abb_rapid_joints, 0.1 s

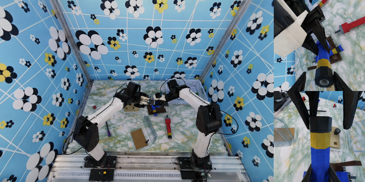R joints 16 112 90 -55 -55 -84, 357 -57 172, -8 82 -56, 96 21 17, 26. L joints -33 93 79 -30 25 71, 342 2 226, 32 -70 -64, -80 16 -58, 44. Camera -124 65 896, 64 1 -77, 1 -100 0
T_ROB_R: MoveAbsJ [16.1,111.6,90.4,-54.6,-55.1,-84.0], vmax, fine, tool0;
T_ROB_R: g_MoveTo 25.9;
T_ROB_L: MoveAbsJ [-33.1,92.9,78.8,-29.9,25.4,70.8], vmax, fine, tool0;
T_ROB_L: g_MoveTo 44.3;

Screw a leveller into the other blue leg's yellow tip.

T_ROB_R: MoveAbsJ [16.1,111.0,90.1,-52.9,-55.1,-84.1], vmax, fine, tool0;
T_ROB_R: g_MoveTo 0.4;
T_ROB_L: MoveAbsJ [-32.7,92.3,79.4,-32.2,25.1,70.8], vmax, fine, tool0;
T_ROB_L: g_MoveTo 45.0;
